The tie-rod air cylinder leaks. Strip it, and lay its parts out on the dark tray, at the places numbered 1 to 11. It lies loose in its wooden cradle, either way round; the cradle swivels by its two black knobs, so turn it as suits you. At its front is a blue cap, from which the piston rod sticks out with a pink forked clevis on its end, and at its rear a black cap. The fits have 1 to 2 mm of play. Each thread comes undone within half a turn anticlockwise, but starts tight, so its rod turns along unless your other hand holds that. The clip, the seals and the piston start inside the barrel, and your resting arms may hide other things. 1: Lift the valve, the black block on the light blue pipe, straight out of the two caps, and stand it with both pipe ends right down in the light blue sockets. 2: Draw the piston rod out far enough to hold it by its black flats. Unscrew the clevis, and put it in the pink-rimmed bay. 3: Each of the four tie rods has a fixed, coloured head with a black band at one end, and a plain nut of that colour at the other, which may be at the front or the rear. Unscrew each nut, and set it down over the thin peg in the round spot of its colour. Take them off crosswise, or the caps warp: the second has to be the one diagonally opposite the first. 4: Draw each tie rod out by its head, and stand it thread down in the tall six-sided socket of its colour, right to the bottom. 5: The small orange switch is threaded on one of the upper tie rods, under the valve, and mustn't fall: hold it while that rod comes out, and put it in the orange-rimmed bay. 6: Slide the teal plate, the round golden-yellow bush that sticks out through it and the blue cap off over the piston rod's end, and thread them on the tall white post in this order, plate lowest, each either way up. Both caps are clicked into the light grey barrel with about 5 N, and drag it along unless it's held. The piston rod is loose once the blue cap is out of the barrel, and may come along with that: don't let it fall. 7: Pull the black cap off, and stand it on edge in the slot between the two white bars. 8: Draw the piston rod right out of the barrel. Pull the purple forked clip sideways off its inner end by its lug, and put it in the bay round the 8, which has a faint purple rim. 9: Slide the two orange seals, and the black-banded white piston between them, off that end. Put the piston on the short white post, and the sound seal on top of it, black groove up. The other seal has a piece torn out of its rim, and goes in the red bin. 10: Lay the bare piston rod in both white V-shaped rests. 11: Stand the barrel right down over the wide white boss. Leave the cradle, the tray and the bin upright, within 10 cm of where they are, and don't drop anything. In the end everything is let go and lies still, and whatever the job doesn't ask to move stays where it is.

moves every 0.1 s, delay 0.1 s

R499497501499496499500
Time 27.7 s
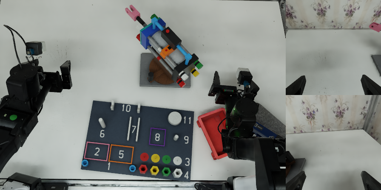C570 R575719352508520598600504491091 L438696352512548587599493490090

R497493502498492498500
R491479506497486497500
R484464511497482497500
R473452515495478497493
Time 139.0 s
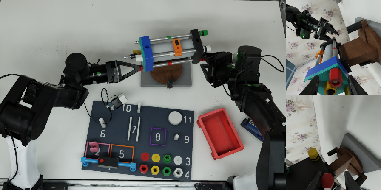C570 R553717365453556568509580441035 L501713354599501516493591542046

R500493505 L501502500
R500493505
R500493505
R500493505502500500465 L501501500500500500460
R500495503501500500465 L501501500500500500460
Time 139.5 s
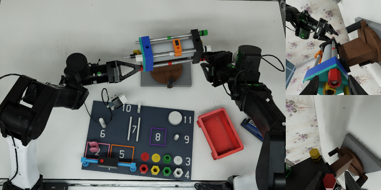C570 R553715366453555569509581442027 L502713354599501516492591541036

R500499501500500500482 L500500500500500499474
R500500500500500500482 L500500500500500499481
R500500500500500500482 L500499500500500499481
L500499500500500500481
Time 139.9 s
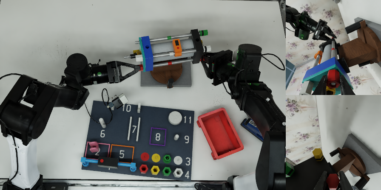C570 R553715366453555569510581443019 L502714354599501516492591542020

hold
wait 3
R501499500 L500500500479500496490
R502499500 L500499500458500492490
R503499501 L500499500441500488490
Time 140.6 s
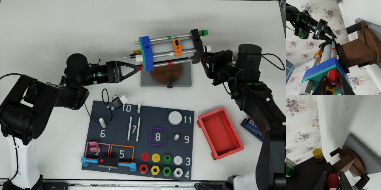C570 R553715366453555569510581442019 L502714354599501516494594534020

R503499501 L500499500432500487490
R503499501 L500500500427500486490
R503499500 L500500500425500485490
R503499500 L500500500424500485490
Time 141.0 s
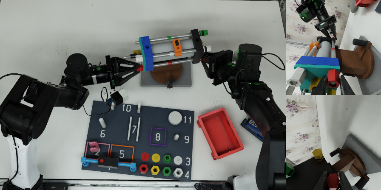C570 R553715366453555569510581442019 L502714354599501516504596473020

L500500500423500485490
L500501499424500485490
R501499500 L500501499424500485490
R501499500 L500501499424500485490
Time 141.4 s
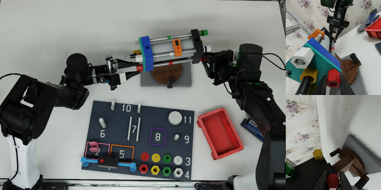C570 R554715366453555569510581442019 L502713355599501516513552416020

L500501499424500485490
R501499500 L500501499424500485490
L500501499424500485490
L499501499424500485490
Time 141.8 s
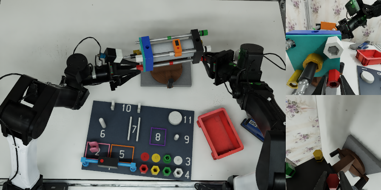C570 R554715366453555569510581442019 L502714355599501516516481403020

L499501499424501485490
L499500498425501485490
L499500499425500485490
L499500499425500485490
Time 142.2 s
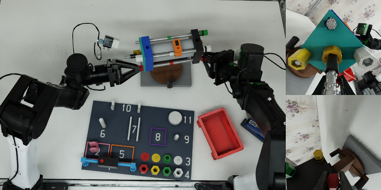C570 R554715366453555569510581442019 L502714355599501516510419442020

L499500499425500485490
L499500499446501490490
L499500498467501494490
L500499498484501497490
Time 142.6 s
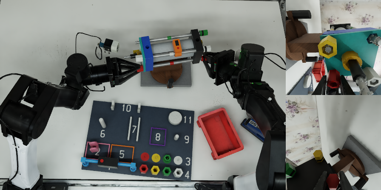C570 R554715366453555569510581442019 L502714355599501516501400503020

L500499498493501498490
L499499498
L499499498
L499499498
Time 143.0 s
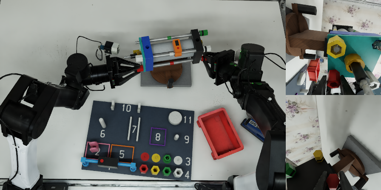C570 R555715366453555569510581442019 L502714355599501516499401514020

L500499498
hold
hold
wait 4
L496500499
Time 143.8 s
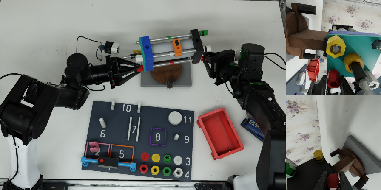C570 R554715366453555569510581442019 L502714355599501516499401514020

L493500499
L491500498
L490501497499500500490
L490501498
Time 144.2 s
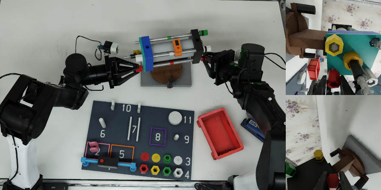C570 R554715366453555569510581442019 L501714355599501516499401513020

L490501497
L492501498
L495500498
L498498500
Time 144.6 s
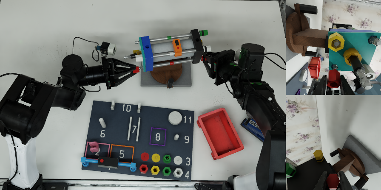C570 R554715366453555569510581442019 L498715354599500515499401513020

L498498501
L497497503
L498497503
L498497503
L498497503
